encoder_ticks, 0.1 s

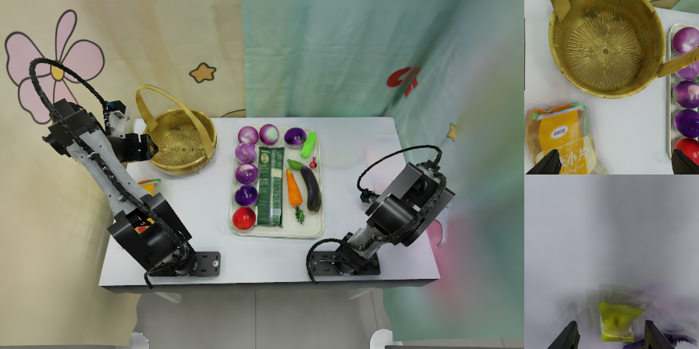R joints -46 85 39 -43 9 -105, 132 -404 21, -10 -13 -99, 86 -51 -2, 52. L joints 41 74 77 -78 30 34, 239 330 245, 50 -22 -84, -1 -97 25, 85. Camera -199 30 902, 49 -2 -87, -1 -100 2
1525,3016,2496,1560,2149,849,52,2518,2890,2923,1161,2384,2436,85

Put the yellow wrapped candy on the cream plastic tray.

1526,3033,2483,1603,2153,851,52,2518,2890,2923,1161,2384,2436,84
